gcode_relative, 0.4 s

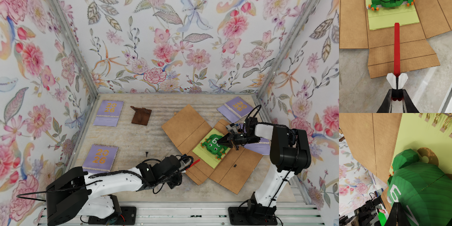R 343 -212 57, 16 83 -53, -21 -50 -84, 0. L 163 14 81, 37 -53 -76, -81 -58 1, 13. Camera -136 65 878, 64 -1 -77, 0 -100 1

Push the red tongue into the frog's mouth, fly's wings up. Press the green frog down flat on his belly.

T1 G91 G1 X0.2 Y0.0 Z0.0
T2 G91 G1 X-1.5 Y-31.0 Z-16.5 A0.1 B0.3 C2.5 S0.0
